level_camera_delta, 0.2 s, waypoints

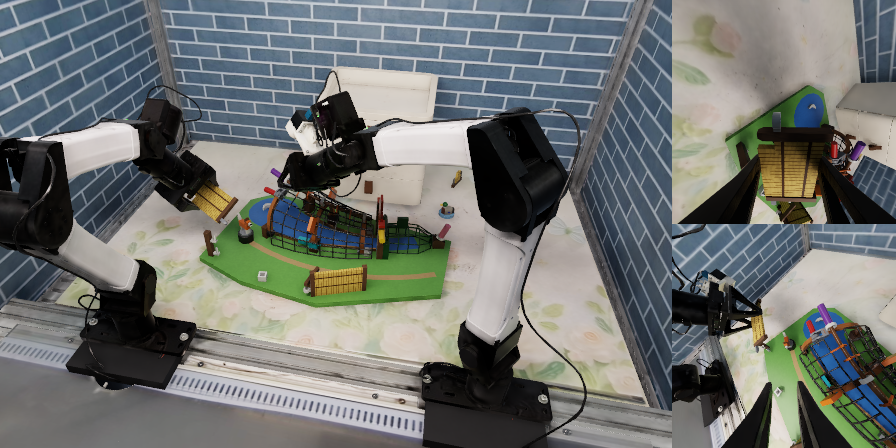R -91 493 764, -67 59 45, 71 35 60, 25. L -279 558 817, 28 81 51, 61 -56 56, 59. Camera 704, 0 62 79, 100 0 0

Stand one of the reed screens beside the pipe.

R500500500500500500501 L561452527538530491460
